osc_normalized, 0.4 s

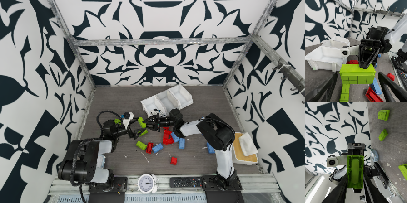R 290 108 165, -6 100 -1, -27 -2 -96, 31. L 292 133 159, 42 -90 -12, -87 -43 25, 92. Camera -97 63 884, 61 0 -79, -1 -100 -1

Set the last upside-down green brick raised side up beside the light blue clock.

[0.000, 0.000, 0.000, 0.000, 0.000, 0.000, 0.56, 0.002, 0.000, 0.000, 0.000, -0.003, -0.003, -0.69]
